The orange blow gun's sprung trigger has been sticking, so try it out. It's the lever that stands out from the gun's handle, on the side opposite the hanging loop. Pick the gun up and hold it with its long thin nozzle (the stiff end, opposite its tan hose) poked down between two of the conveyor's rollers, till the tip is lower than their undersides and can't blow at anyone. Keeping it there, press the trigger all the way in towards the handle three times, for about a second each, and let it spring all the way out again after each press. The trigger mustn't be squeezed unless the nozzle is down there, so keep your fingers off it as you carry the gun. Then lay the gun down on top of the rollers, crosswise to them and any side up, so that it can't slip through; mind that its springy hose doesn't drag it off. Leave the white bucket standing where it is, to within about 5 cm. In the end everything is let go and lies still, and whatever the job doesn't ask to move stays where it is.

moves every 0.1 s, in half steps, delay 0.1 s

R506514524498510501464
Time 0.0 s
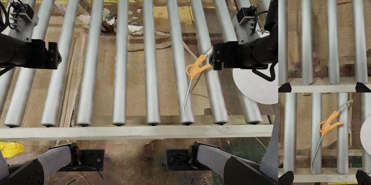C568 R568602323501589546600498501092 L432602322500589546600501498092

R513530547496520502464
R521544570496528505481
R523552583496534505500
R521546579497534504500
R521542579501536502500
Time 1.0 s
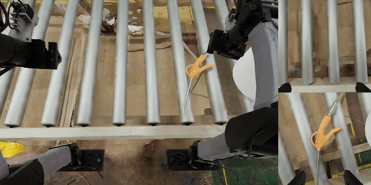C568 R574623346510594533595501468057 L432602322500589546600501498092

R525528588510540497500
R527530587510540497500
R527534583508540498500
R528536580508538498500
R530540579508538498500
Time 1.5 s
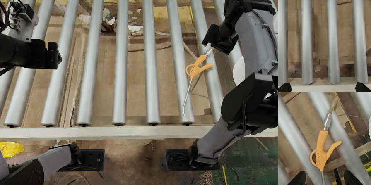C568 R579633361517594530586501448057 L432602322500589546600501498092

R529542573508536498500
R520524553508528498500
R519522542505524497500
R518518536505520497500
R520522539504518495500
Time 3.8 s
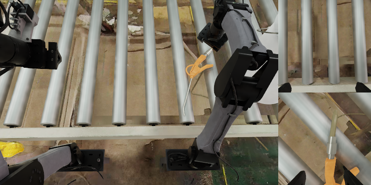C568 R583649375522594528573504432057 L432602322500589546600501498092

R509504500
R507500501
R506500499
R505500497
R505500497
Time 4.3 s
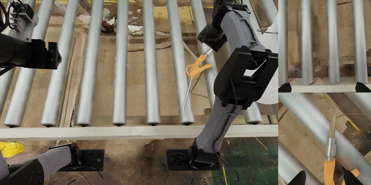C568 R584650376523593527572502431057 L432602322500589546600501498092

R505500497
R505500497
R505500497
R505500497
R503500496
R505500497
R504500498
R503500496
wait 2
R511520499496504500500
R519540502491506500500
R524560503488506502500
R522560509488506502500
R518538513494504501500
R513518516
R510508515500502500500
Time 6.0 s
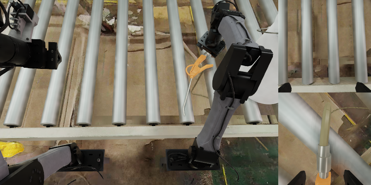C568 R588663375523596517570496429057 L432602322500589546600501498092

R510508515
R509512513
R505508506
R505504509500502500500
R505508509
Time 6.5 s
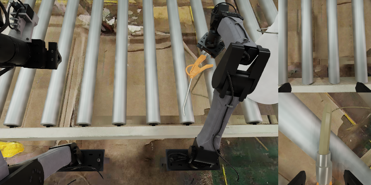C568 R589665376523596517570496428057 L432602322500589546600501498092

R506512508498502501500
R506510508
R507502510
R506498508
R504498507
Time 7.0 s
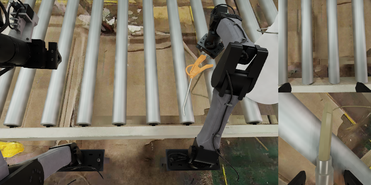C568 R589668377522596516569495428057 L432602322500589546600501498092

R503498505
R503498505
R503498505
R503498505
R503498505
R503498505
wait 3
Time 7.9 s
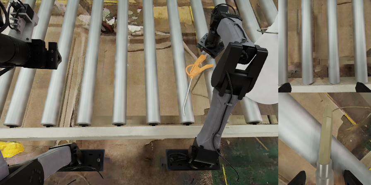C568 R590668377523596516569496428057 L432602322500589546600501498092

hold
R497498499498500501460
R497498499498500501460
R496500497498500501462
R495502496496498502476
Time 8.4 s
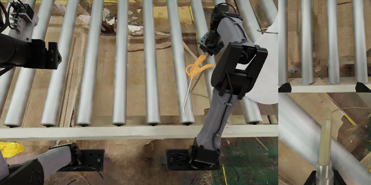C568 R591668378523596517569496428024 L432602322500589546600501498092

R495502494496498502476
R495502494496498502476
R495502494
R495502494
R487482500503496505490 L511504508502502495500
R476462506509494509490 L524510517502506490500
R462438513516490514490 L542516528502510483500
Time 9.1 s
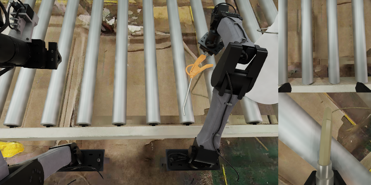C568 R591668378523596517569496428024 L432602322500589546600501498092

R447414520524486519490 L554518540504514478500
R449410519524486517490 L544514538505510479500
R441388521532484522490 L552516543508510476500
R434368525540482525490 L561516547509512470500
R436374524539484523490 L557514545509512473500
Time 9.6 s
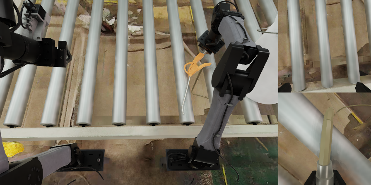C568 R586663380513596523571507430024 L440606327513588545599490490092

R431382524542482525490 L565514552509514470500
R427392524543480527490 L572516557510516468500
R430408521540480525490 L570514552509516469500
R428402526545478526490 L573516554509516466500
R425394530550476528490 L577514557510516463500
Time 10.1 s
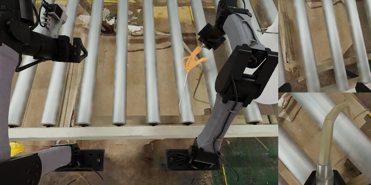C568 R579654382501593537572525435024 L451611335530584546595476481092

R430394530550476526490 L571512551509516466500
R429388532552474527490 L577514553509518466500
R427386533557474527490 L580514555510520463500
R432392526551474525490 L574512547509518466500
R432390526556472525490 L578512550508518464500
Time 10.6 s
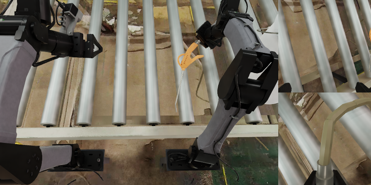C568 R572650384486586550572543445024 L463616343548576543587461472092

R431382527561470527490 L580510551509520461500
R433386523558472524490 L572506544509518466500
R431378524560468525490 L576510546508520464500
R431372524565466525490 L581508548511520460500
R438378519559468523490 L573506541509518466500
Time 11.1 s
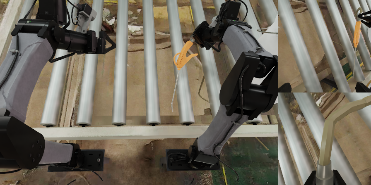C568 R566647386473574562570559460024 L475620351564565540577447463092

R435376513562466524490 L576508542508520464500
R432370513567462524490 L579504545511522460500
R436374506562464520490 L569502538509520466500
R435368504565462521490 L573506537508524464500
R433364501567460521490 L577502541511524460500
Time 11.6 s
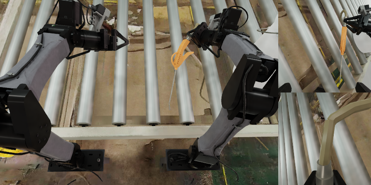C568 R561644387460560569566572477024 L486625358578552535563436455092

R437366496564464519490 L567498533510522468500
R435362491566460520490 L573502532509524466500
R444366491559466514490 L550492519509520473500
R439362487564462514490 L561494527510522468500
R445370486557466511490 L549490520509518475500
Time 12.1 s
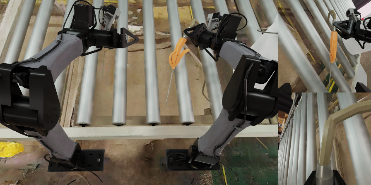C568 R556641388449545573560579494024 L496629364587539529549429449092

R442368478563460513490 L563496526511524469500
R438368471568454514490 L574500529511530465500
R442376471560460512490 L561492527512526471500
R441382465562456511490 L563490526514526470500
R440388461563454513490 L564480523517528467500
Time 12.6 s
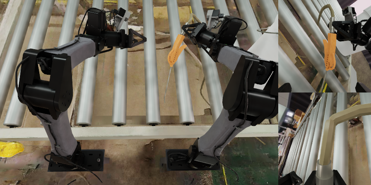C568 R552633387437525574553583516024 L507635369595525519531422445092

R439396455565450512490 L572482526518532466500
R440408450562448511490 L575494520515534468500
R445420450557450506490 L569492512514532470500
R449426445554452504490 L560484507515528472500
R457430448545462499490 L538476500514520479500
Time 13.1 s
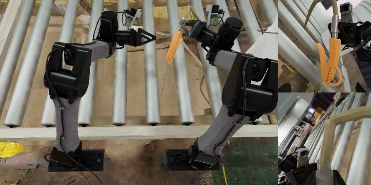C568 R547626386425504566540582541024 L519638375599509506511421439092

R460434449541466497490 L532476497513518482500
R464440451538470496490 L532478497511516483500
R469452457534474496490 L529484499511514486500
R473460460529476496490 L529496492508514489500
R474460464529480494490 L526498489506512490500
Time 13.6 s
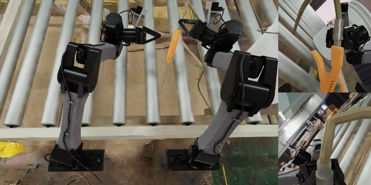C568 R544621382417493555531577556024 L525636376600498498497423436092

R475456465528482492490 L525494492506510490500
R477456469528484492490 L523496493505508493500
R479460473525486492490 L522496491504506495500
R481464476523488493490 L522496491504504495500
R482464478522490491490 L523498493504504495500
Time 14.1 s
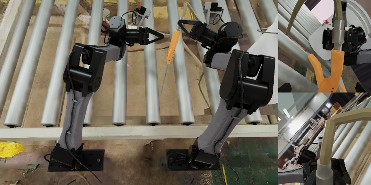C568 R543620381415491552528576559024 L528635374600495495492424435092

R485462479523492493490 L520500494
R485464479522492491490 L512502498
R483462480520492492490 L508506503
R483464480520492492490 L506506503
R483464480520492492490 L506506503
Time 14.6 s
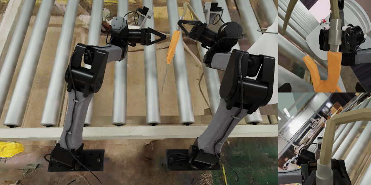C568 R543620380415491552528576559024 L530634373600494493491425435092

R483464480520492492490 L505506502
R483464480520492492490 L505506502
R485464479520492492490 L505506502
R488464481521492493490 L505508502
R489464483520494494490 L505506502
R490466485518496495490 L505506502
R492470488513496495490 L505504502
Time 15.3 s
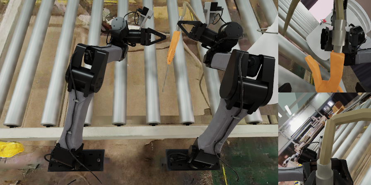C568 R542620379413491549528573562024 L530635373600494493491425435092

R493472490512498496490 L505504502
R493472490512498496490 L505504502
R493472490512498496490 L505504502
R493472490512498496490 L503502501
R493472490512498496490
